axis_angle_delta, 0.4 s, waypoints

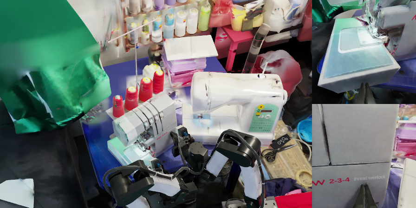R 335 58 129, 90 42 -7, 42 -91 1, 0. L 177 176 94, 84 39 -38, 38 -92 -10, 0. Camera -479 225 1338, 63 -7 -77, -11 -99 0

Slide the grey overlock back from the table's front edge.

right position: 1.4 1.8 2.0; rotation: 0.78 -0.45 0.44 4.3
left position: 1.4 1.4 1.9; rotation: 0.96 -0.25 -0.15 11.9
